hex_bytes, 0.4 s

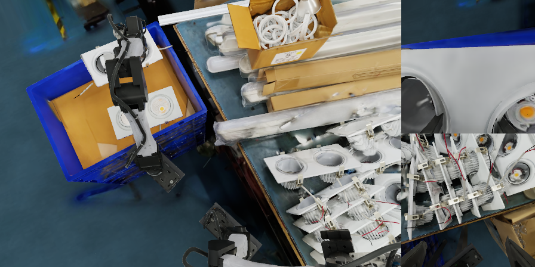R 355 730 -158, 49 87 9, 18 0 -98, 91. L -326 1048 532, -57 80 18, 76 43 50, 47. Camera 1056, 0 98 20, 100 0 0

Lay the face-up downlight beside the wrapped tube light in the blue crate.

8008008008008008000007E68D69657BD72087DF9B
